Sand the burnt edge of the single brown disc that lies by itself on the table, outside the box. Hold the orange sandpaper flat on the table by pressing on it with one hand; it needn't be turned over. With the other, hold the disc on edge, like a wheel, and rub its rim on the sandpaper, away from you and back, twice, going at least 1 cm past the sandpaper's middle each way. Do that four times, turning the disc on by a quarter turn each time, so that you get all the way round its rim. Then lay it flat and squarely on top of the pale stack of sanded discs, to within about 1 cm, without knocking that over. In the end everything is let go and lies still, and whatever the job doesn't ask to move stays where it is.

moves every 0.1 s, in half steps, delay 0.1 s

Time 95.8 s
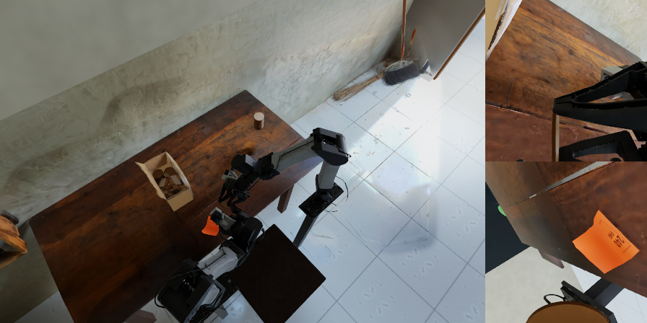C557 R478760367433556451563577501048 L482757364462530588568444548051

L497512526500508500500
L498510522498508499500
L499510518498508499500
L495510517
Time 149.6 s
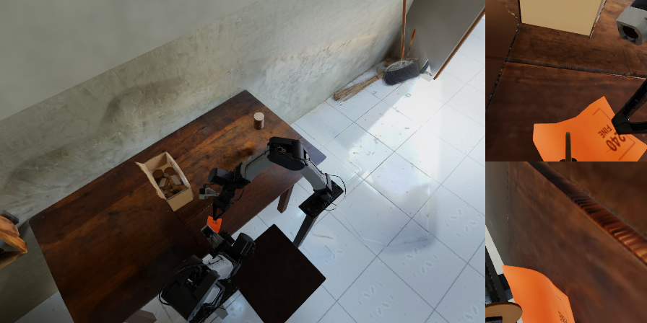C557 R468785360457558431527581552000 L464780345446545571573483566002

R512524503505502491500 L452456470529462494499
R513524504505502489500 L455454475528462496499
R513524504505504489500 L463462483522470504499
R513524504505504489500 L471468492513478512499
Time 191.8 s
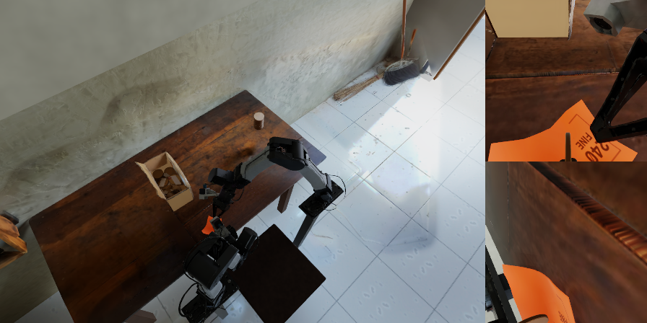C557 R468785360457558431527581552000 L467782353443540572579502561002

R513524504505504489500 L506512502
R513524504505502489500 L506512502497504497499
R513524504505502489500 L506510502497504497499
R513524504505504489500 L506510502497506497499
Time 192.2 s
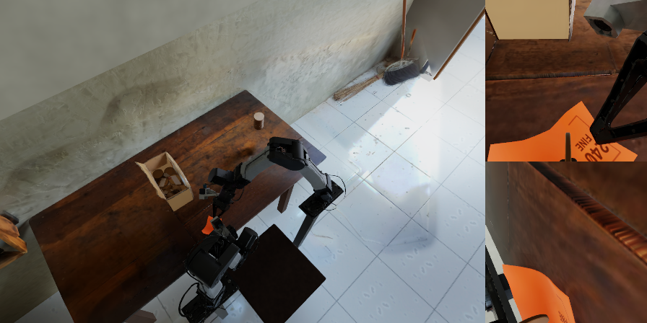C557 R468785360457558431527581552000 L467782353442539572579503562002

R513524504505502489500 L506510502497506495499
R513524504505504489500 L506512500497504495499
R513524504505502489500 L504510499497504495499
R513524504505504489500 L504510499497504495499
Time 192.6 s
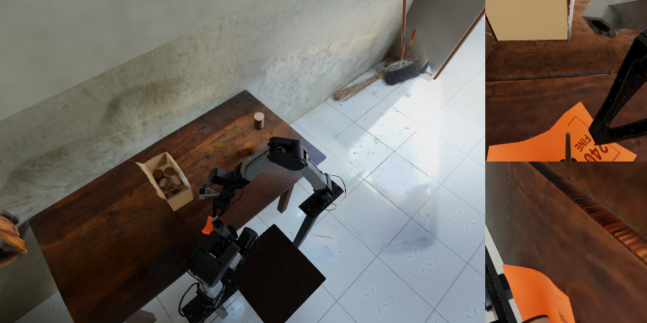C557 R468785360457558431527581552000 L467782353442538572579503561002

R513524504505504489500 L505510497497504495499
R513524504505502489500 L505510497497504495499
R513524504505502489500 L504510499495502496499
R513524504505504489500 L504510499495502496499
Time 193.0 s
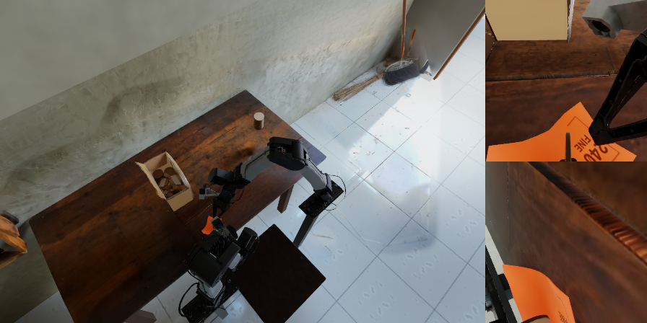C557 R468785360457558431527581552000 L467782353443538573579502561002

R513524504505504489500 L504510499495502496499
R513524504505502489500 L504508499
R513524504505504489500 L504508499
R513524504505504489500 L504508499
R513524506505504489500 L504508499
R513524504505502489500 L501504504497500495499
R513524504505502489500 L498500508500496494499
R513524504505504489500 L487500517500490494499
R513524504505504489500 L476500525499484496499
R513524504505502489500 L469502529501480498499
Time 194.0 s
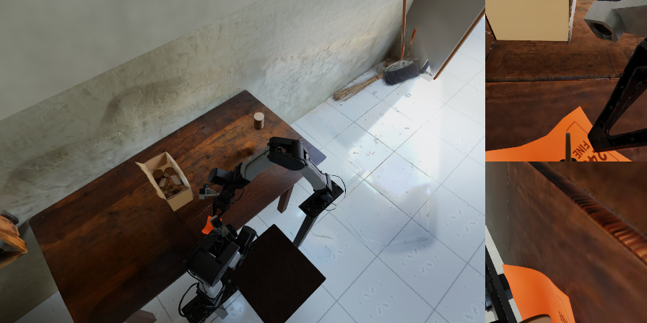C557 R468785360457558431527581552000 L466782355442539571578500563002

R513524504505502489500 L467502528500478500499
R513524504505504489500 L466502526499480502499
R513524504505502489500 L463502521499480502499
R513524504505502489500 L469504514499482504499
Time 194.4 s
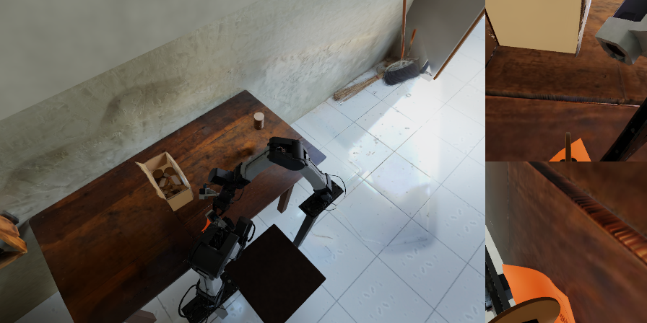C557 R468785360457558431527581552000 L462782361436540566571496570002

R513524504505502489500 L473504507497486503499
R513524504505504489500 L481502501496490505499
R513524504505504489500 L483504495496492505499
R513524504505504489500 L491504487494496507499
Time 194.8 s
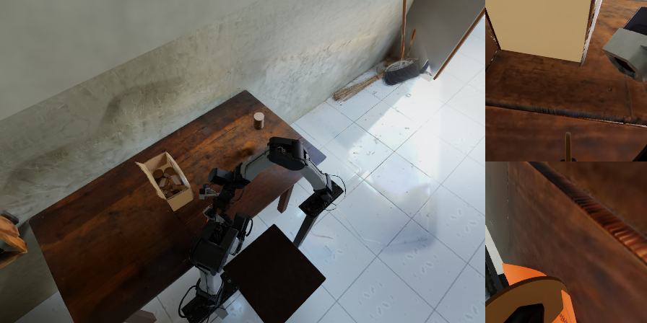C557 R468785360457558431527581552000 L460782363434540564568495573002

R513524504505502489500 L496506484494498507499
R513524504505502489500 L505506474493504509499
R513524504505504489500 L514506465492510508499
R513524504505504489500 L522508452491516510499
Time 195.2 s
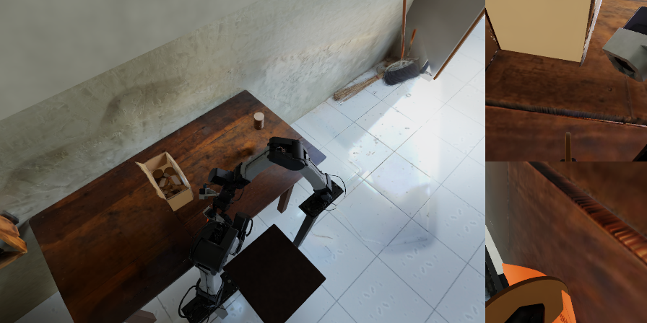C557 R468785360457558431527581552000 L461782363434539564568495573002

R513524504505502489500 L528508446489522509499
R513524504505504489500 L530510446489524509499
R513524504505504489500 L527510447487524509499
R513524504505504489500 L519510455489518509499
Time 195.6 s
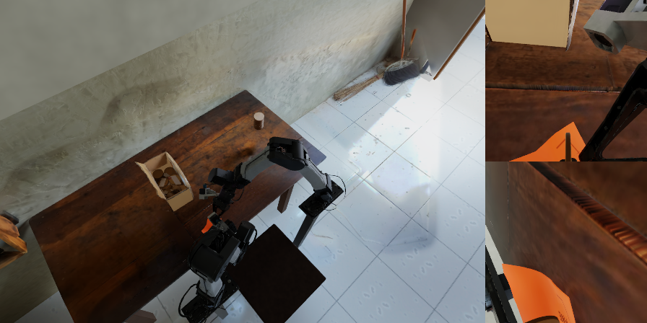C557 R468785360457558431527581552000 L467782357442539572576495564002

R513524504505502489500 L510508463489514509499
R513524504505502489500 L496504476492504508499
R513524504505504489500 L487500486494498507499
R513524504505502489500 L473500501496488507499
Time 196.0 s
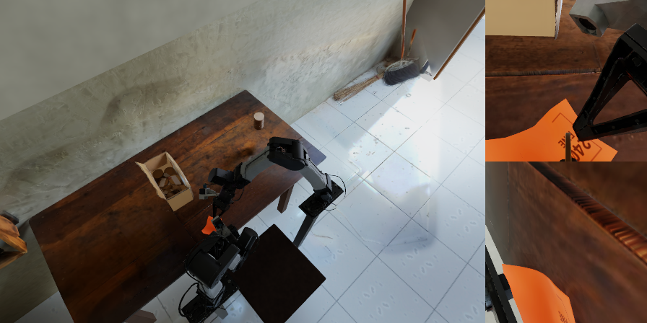C557 R468785359457558431527581552000 L470782354447540575581497558002

R513524504505504489500 L463500512496480505499
R513524504505504489500 L454500522498474506499
R513524504505504489500 L451502526496472507499
R513524504505504489500 L450502521496472507499
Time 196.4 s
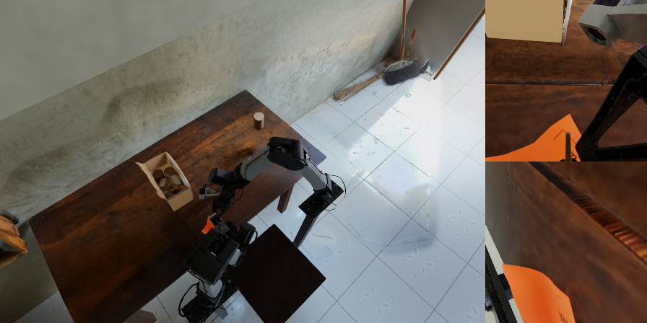C557 R468785359457558431527581551000 L466782358442540571576495564002

R513524504505502489500 L451502519496474507499
R513524504505502489500 L457502511496478507499
R513524504505504489500 L463502504495482509499
R513524504505504489500 L473504494495488509499
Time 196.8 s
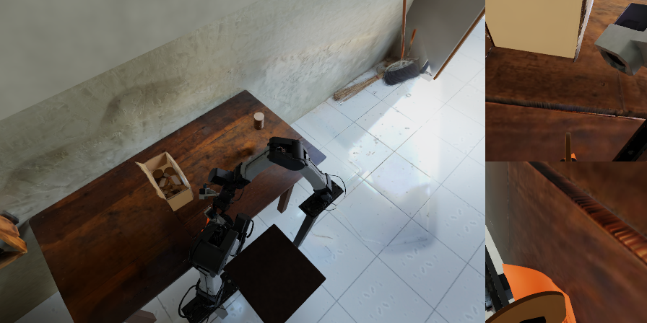C557 R468785360457558431527581551000 L462782363436540565569494572002

R513524504505502489500 L478504490493490509499
R513524504505502489500 L484504483493494510499
R513524504505504489500 L489504478493496510499
R513524504505504489500 L499506468490502512499
R513524504505502489500 L509508459490508512499
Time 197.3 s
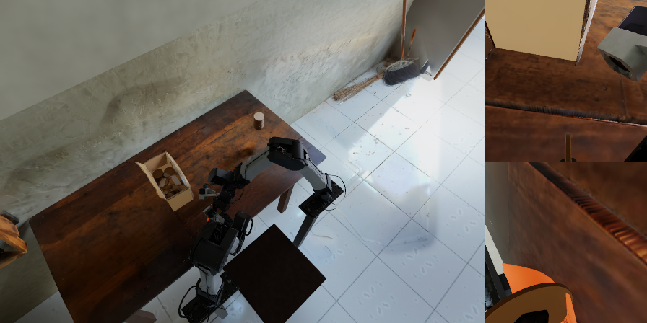C557 R468785359457558431527581551000 L461783364435540565568494573002

R513524504505502489500 L517508449488514511499
R513524504505502489500 L523508442488520511499
R513524504505504489500 L525510443487522511499
R513524504505502489500 L523510446488522511499
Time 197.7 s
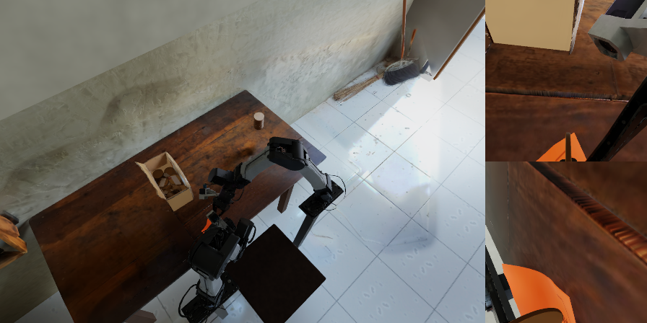C557 R468785359457558431527581551000 L465782359440539570574495567002

R513524504505502489500 L514508456488516511499
R513524506505504489500 L508508465491512510499
R513524504505504489500 L497498474496506507499
R513524504505502489500 L493490479499502502499
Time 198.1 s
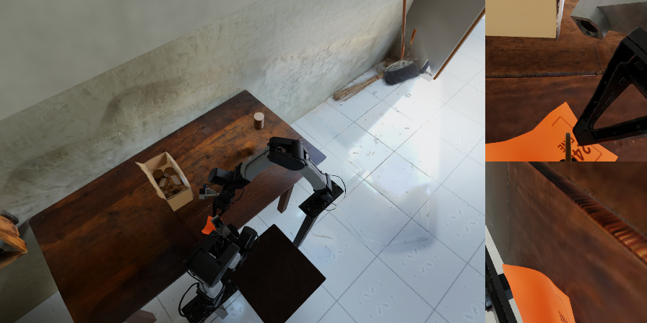C557 R468785359457558431527581551000 L469782355447540575581496559002

R513524506505504489500 L493472481509500496499
R513524504505504489500 L494456486516498494499
R513520504505504489500 L499442489519492493499
R512518503504504487500 L502432494518482495499
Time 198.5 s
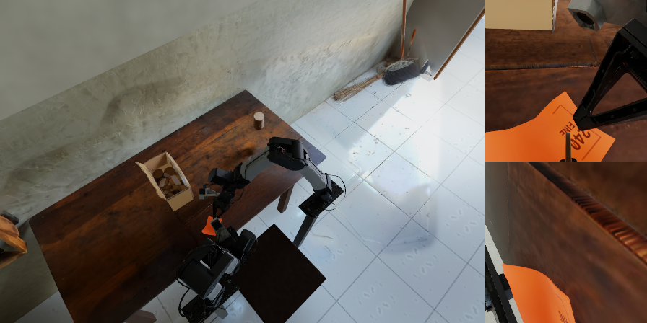C557 R468785359457558431527581551000 L470781352453543577583492555002

R508508500504504485500 L503428497516476496499
R504500499504504485500 L501426498513470497499
R499490498504504487500 L486436490513470504499
R495480496503502490500 L479442488514474508499
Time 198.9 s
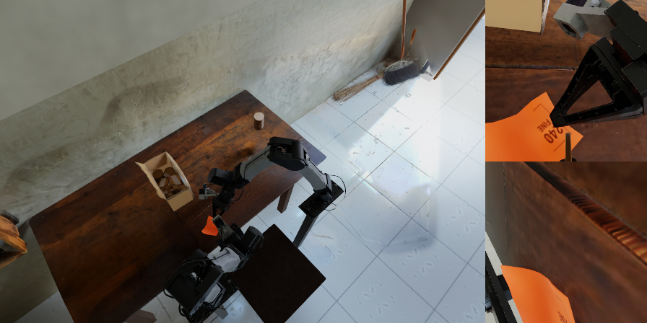C557 R468785359459560432530580552000 L476775353454547575580484558002

R493470494502502494500 L472450488515478513499
R492460492 L474450495519482514499
R493458490 L480446505521486512499
R491452489 L483446510524488511499
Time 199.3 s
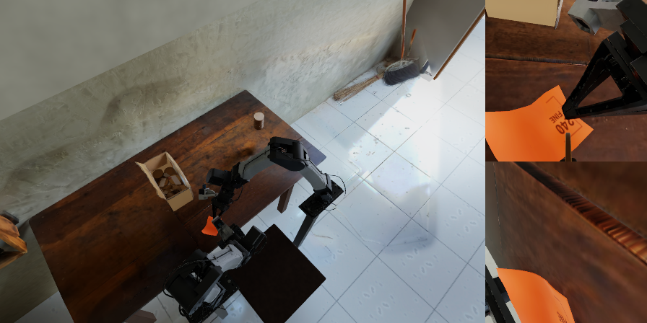C557 R468785359461564434534577554000 L475775350451550571576486563002

R491446487 L484444512526488511499
R491440487496498505500 L486444513526488510499
R490436485496498507500 L486448513524490511499
R488430484495498511500 L487458509520492512499
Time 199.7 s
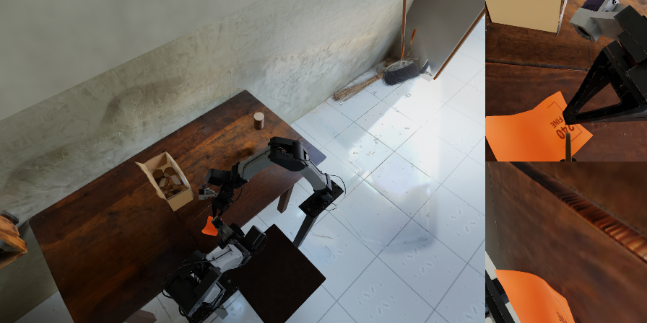C557 R468785359462565434537576554000 L475773351449548572575484564002

R486426484496498515500 L487470503513492512499
R483426485496498515500 L489478501509494511499
R481428486493496517500 L491486502506496508499
R481428486493496517500 L492494500503498505499
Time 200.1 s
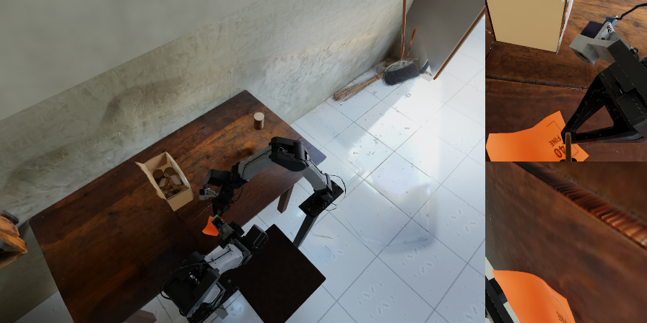C557 R469785359463567436539574555000 L474769352446542573574482565002

R479428486493496519500 L496500499
R479428486493496519500
R479428486493496519500 L498504499
R477430487493496519500 L498504499
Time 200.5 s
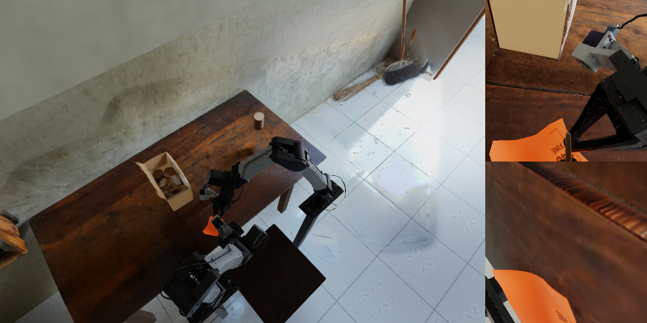C557 R470784359464568436540573555000 L473768352444540573574483565002

R476438491493498519500 L501504498
R477454492494498515500 L501504498
R485474496495498511500 L499504498
R488490497498498508500 L499504498
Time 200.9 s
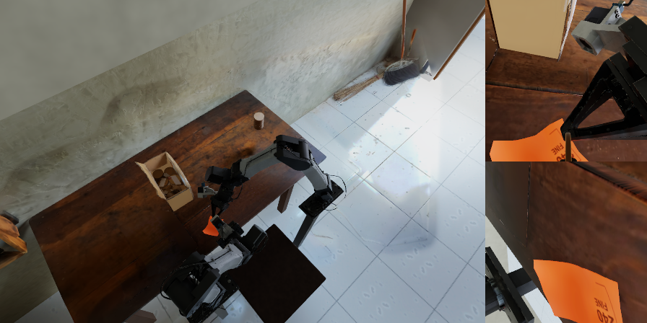C557 R468777358461564434535577554000 L473768352444540573574483565002

R494496498 L501504498
R496500501
hold
hold
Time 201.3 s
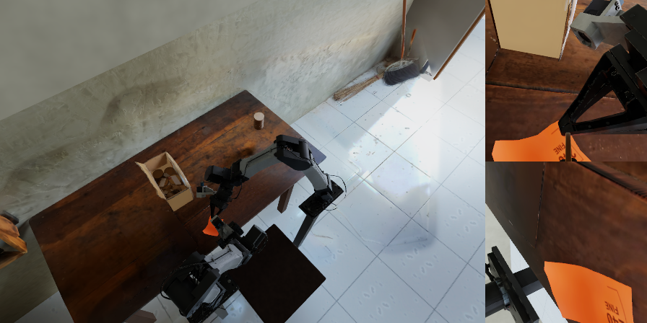C557 R467776357459562433532578553000 L473768351444540573574484565002

hold
hold
hold
hold
hold
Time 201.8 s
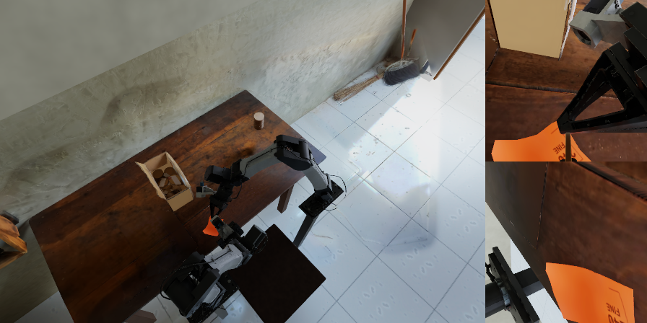C557 R467776357459562433532578553000 L473768351445540573574484565002

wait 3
R502496507497508497500
R503490511493514496500
R520478524486528492500
R535466537482538489500
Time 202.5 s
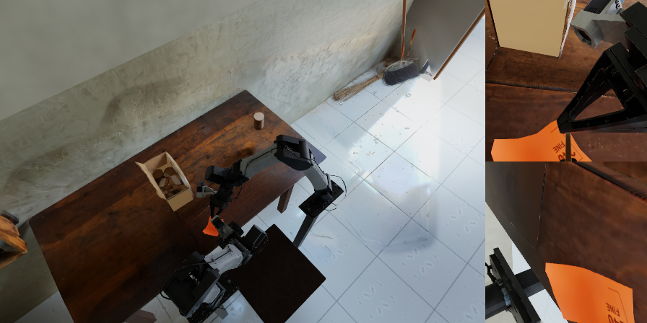C557 R467776357458562433534579551000 L473768351445540573574484565002

R547454548479544486500 L507496510505502497499
R542450558479548488500 L513492520508504492499
R541452553479550486500 L519484535515508485499
R540458549480552482500 L522478546521510479499
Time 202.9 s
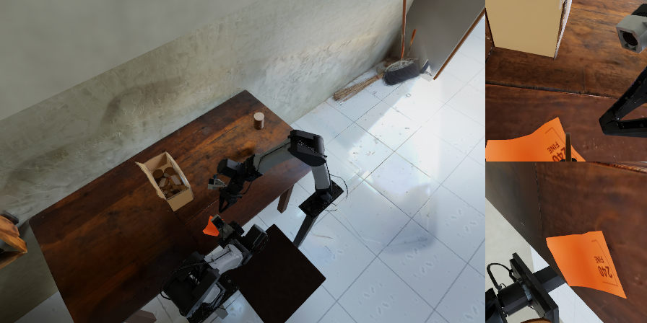C557 R476770363450558436547580536000 L474768353447540575575481564002

R536456543481552480500 L524472557526510474499
R528454539481552480500 L526468561529512471499
R518470532486540484500 L522472548523510477499
R515476529487534486500 L521474543521510479499
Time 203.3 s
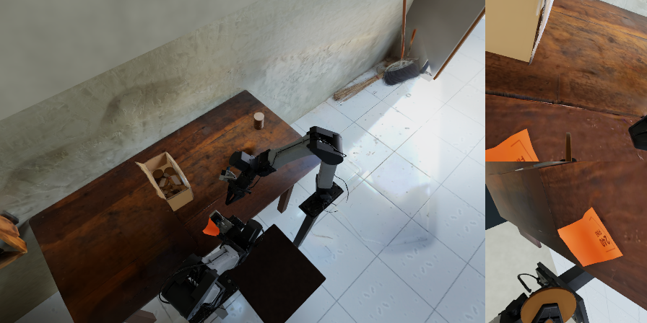C557 R482761368440556443558580518000 L476765359453537580574466559002

R515486527489530487500 L518478540520508481499
R520488526489530487500 L514480537518508482499
R517490521493524488500 L512486530515506485499
R514494518494518490500 L511488528512506487499
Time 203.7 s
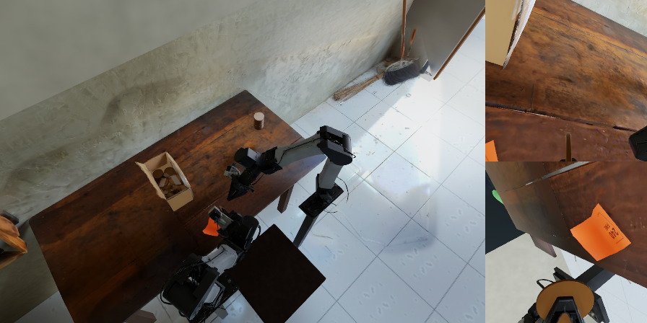C557 R483756370435555447561579507000 L478762364459534584572455553002

R512500516498514491500 L509490527512504489499
R512504516498512493500 L505492526512504489499
R512502516499510496500 L505492526512504489499
R511506513500510494500 L507492521508504492499
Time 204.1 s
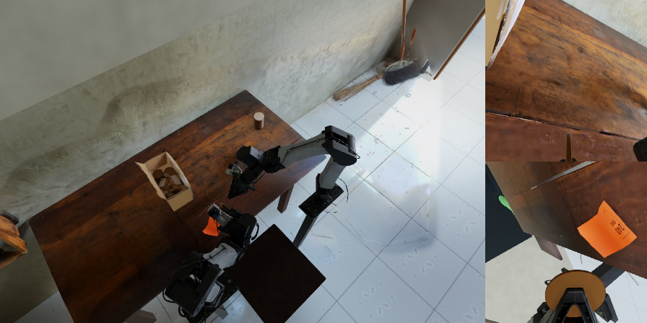C557 R484753370433554448561579503000 L478761368462533586570449550002

R509508513500508494500 L502498515505502495499
R507512512500508494500 L499504512501500496499
R507512512500508494500 L497504510
R507512512500508494500 L498502508
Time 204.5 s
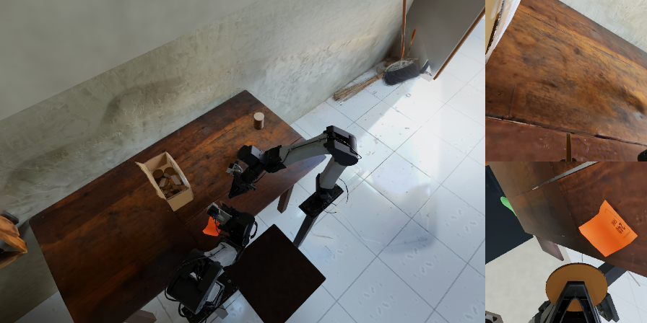C557 R484752371433554449561579503000 L478761369462532587569447549002

R507512512500508494500 L502500507
R506510510500506494500 L502500507
R504506507501504496500 L502498507
R501504502 L502498507
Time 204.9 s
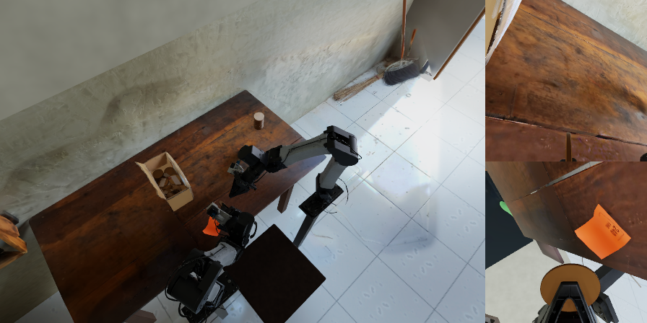C557 R485754372433555450563578501000 L478762369462533587569448550002

L502498507
L502496507
L502494507
L503492505
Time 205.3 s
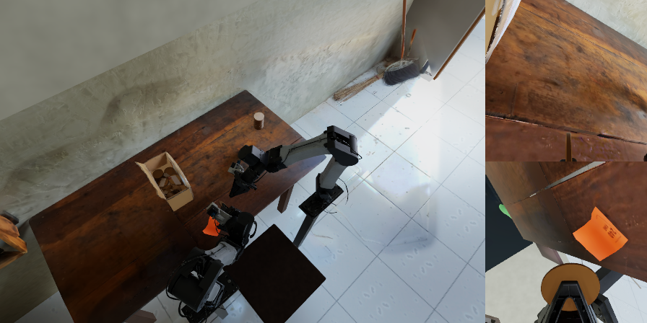C557 R485754372433556451563577501000 L478762369463533587569448550002

L503494505
L501494502
L501496502
hold
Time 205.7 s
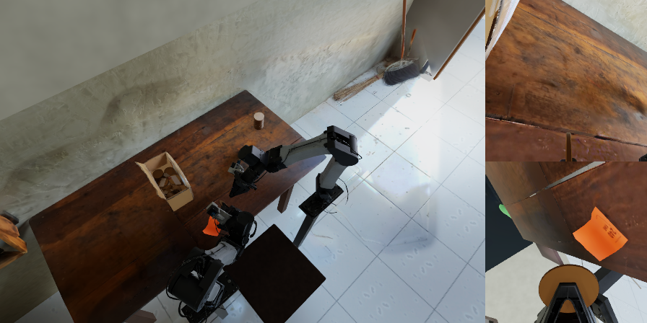C557 R485754372433556451563577501000 L478762370463532587569447549002

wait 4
R500500500500500500540
R500500500500500500540
R500500500500500500540
R500500500500500500531
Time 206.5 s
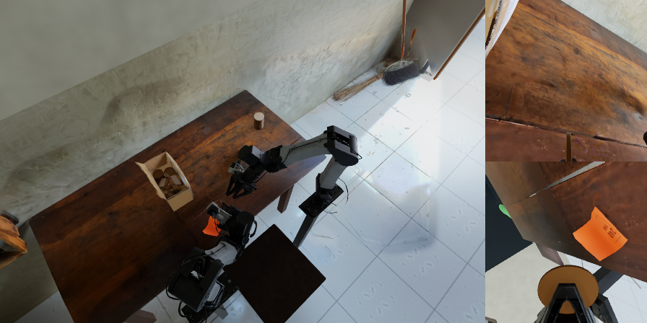C557 R485754372433556451563577501043 L478762370463532587569446549002

R500500500500500500523
R500500500500500500509
hold
hold
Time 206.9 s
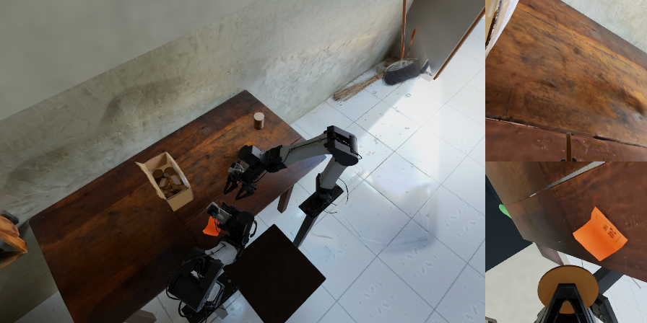C557 R485754372433556451563577501070 L478762370463532587569446549002

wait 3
R496500499
R492500500499502502500
R483504493
R474508490499504504500
R468516483
R466522480
R469520485
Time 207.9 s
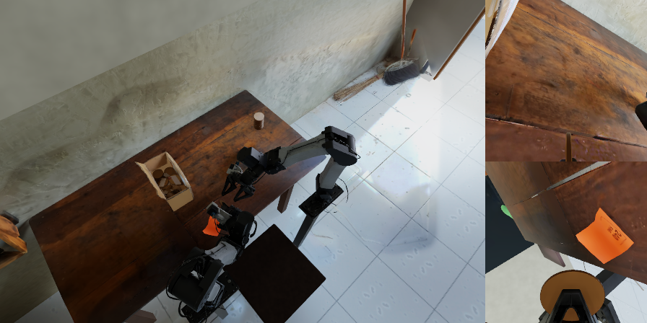C557 R483755371432555452563578500070 L478762370463532587569446549002

R472514488
R474512490
R476512489
R477512487
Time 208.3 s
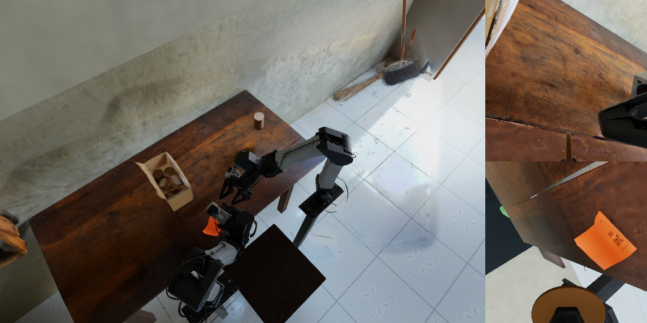C557 R481758369432555452563578500070 L478762370463532587569446549002

R480510490
R482510491500498500500
R484514489
R486510492
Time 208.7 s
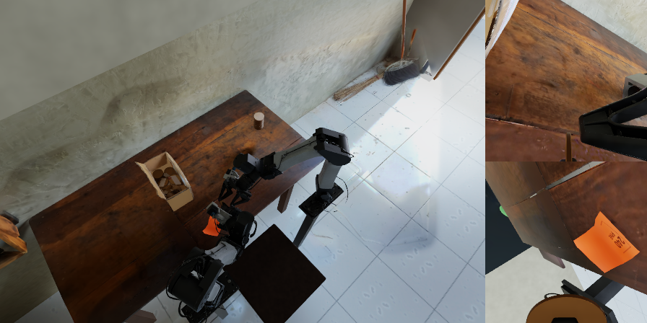C557 R480759367432555452563577500070 L478762370463532587569446549002

R485504494
R485498496
R485498496
R485498496
R485498496
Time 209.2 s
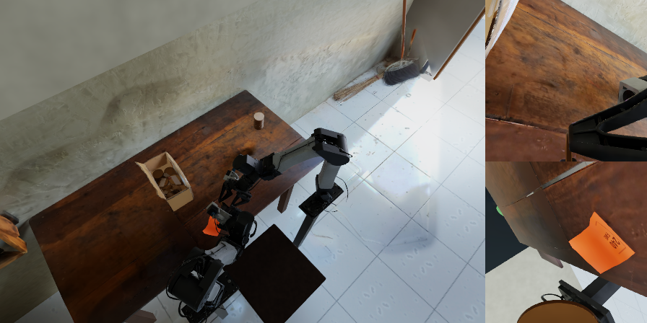C557 R480761367433556451564577500070 L478762370463532587569446549002

R486498498
R488494499
R492494500
R496496499
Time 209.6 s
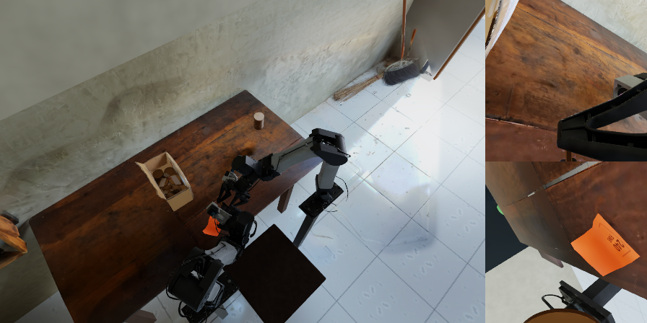C557 R479761366433555451563577501070 L478762370463532587569446549002

hold
hold
hold
R500502500501500498472
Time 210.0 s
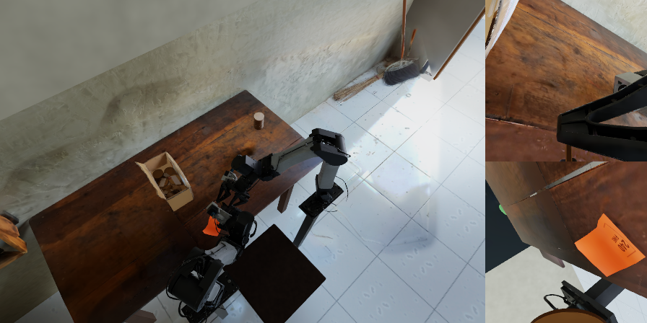C557 R478760366432555451563578500070 L478762370463532587569446549002

R500502500501500498472
R500502500501500498485
R502500501501500498494
R502500501501500498494
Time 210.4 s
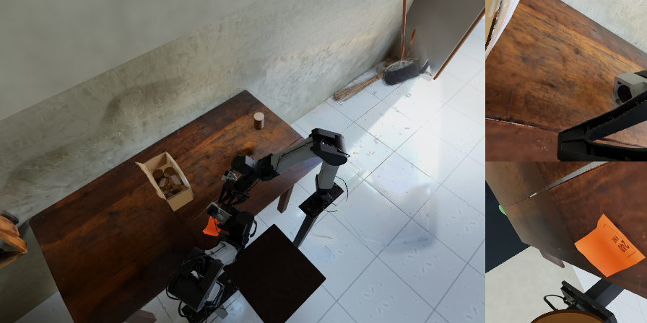C557 R478760366432555451563578501048 L478762370463532587568446549002

R502500501501500498494
R502500501501500498504
hold
hold
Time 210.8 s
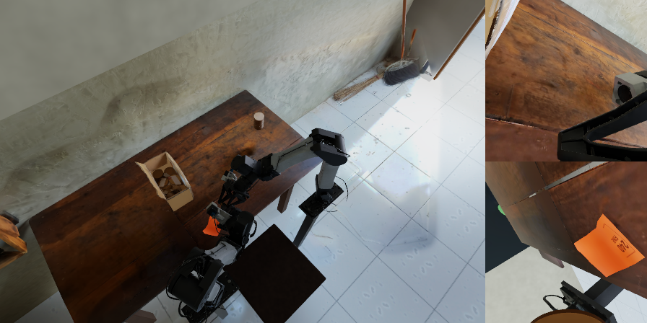C557 R478760366433555451563577501048 L478762370463532587568446549002

hold
L500500500499500502540
L500500500499500502540
L500500500499500502534
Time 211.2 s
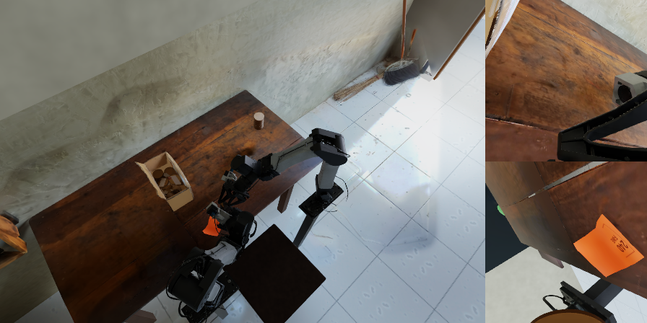C557 R478760366433556451564577501048 L478762370463532587568446549028

L500500500499500502510
L500500500499500502505
hold
hold
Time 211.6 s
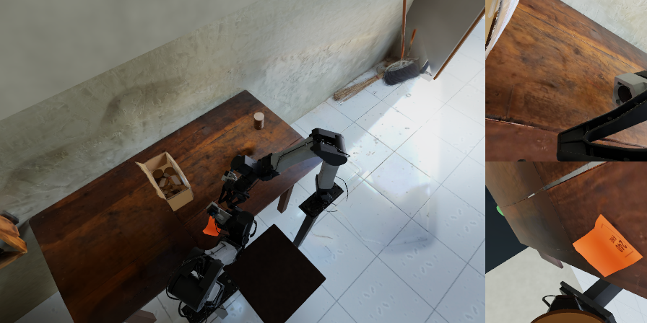C557 R478760366433556451564577501048 L478762370463532587569446549050

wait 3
R499502504499498502500 L498502491498498501500
R498502506 L494506484497494503500
R496512520500494500500 L496502470495492503500
R496522528501492498500 L498498456498492501500
R510532553507490490500 L504488449500494500500
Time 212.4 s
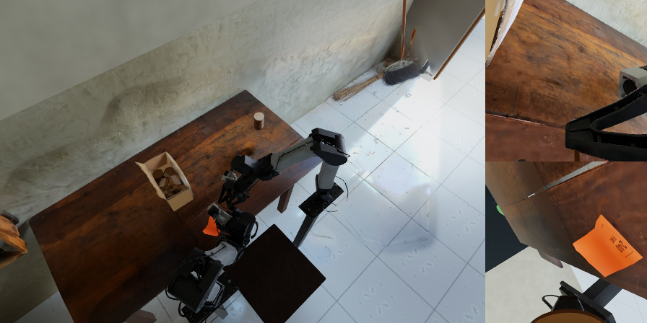C557 R478761367433556451564577501048 L478762368462533586570449551050

R528538564512486480500 L506486448500494500500
R531528546509486482500 L497498458498492501500
R543518545510484480500 L494502471498494501500
R557512547510484478500 L497498482501496498500
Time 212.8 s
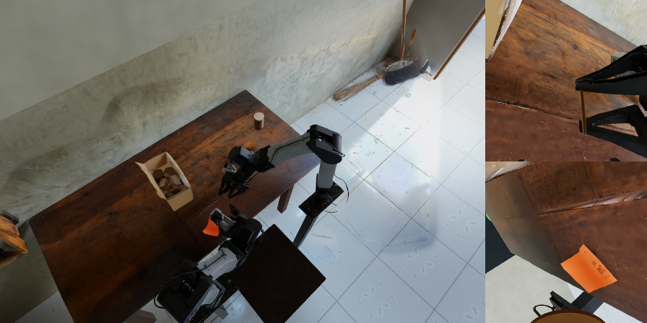C557 R479763377437562454568573506048 L482759362463532587570448549050

R565504558513482475500 L505492489
R555502549510486480500 L504490493505498495500
R553492546511486482500 L499492496
R554490551513486483500 L497494497
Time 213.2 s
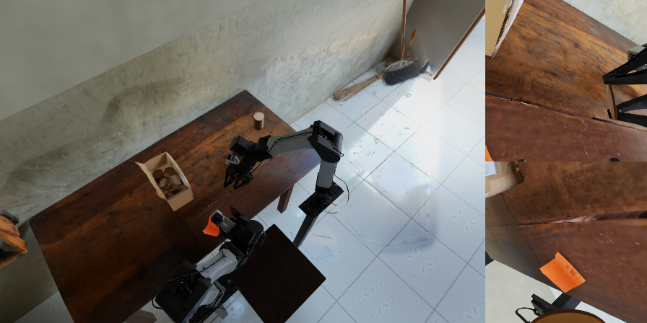C557 R484763387445571456573566514048 L482759361463533587570448549050

R554480565515486483500 L497494497
R543484554512490487500 L497494497
R547490553513490485500 L497494497
R551496554514488481500 L497496497
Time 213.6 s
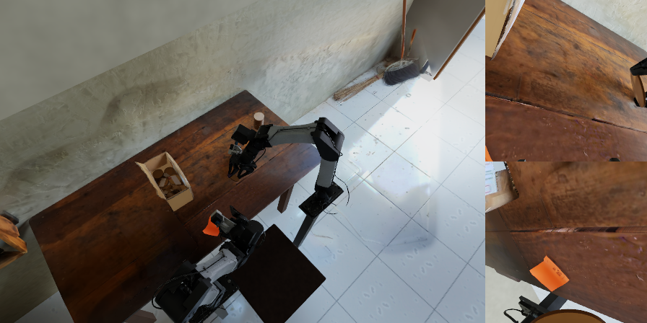C557 R488758397449576460575562521048 L482758361463532587569447549050

R554490567516488480500
R542498556511492482500
R547504553510490478500
R551506554511490476500
